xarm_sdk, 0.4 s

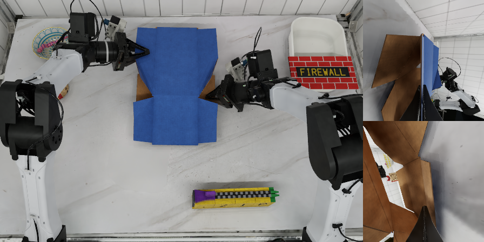R 428 -78 34, 21 77 -60, -16 -58 -80, 0. L 540 109 96, 23 -91 -34, 1 -35 94, 3. Camera -7 6 846, 40 0 -91, -1 -100 0
right.set_servo_cartesian([428.1, -77.8, 34.2, -127.0, 0.2, -15.2])
right.set_gripper_position(0)
left.set_servo_cartesian([540.2, 108.6, 96.3, 109.8, -4.1, 12.5])
left.set_gripper_position(25)

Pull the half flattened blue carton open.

right.set_servo_cartesian([425.8, -90.1, 11.4, -126.9, 0.6, -15.2])
left.set_servo_cartesian([539.0, 106.6, 98.3, 110.2, -4.4, 11.9])
left.set_gripper_position(0)
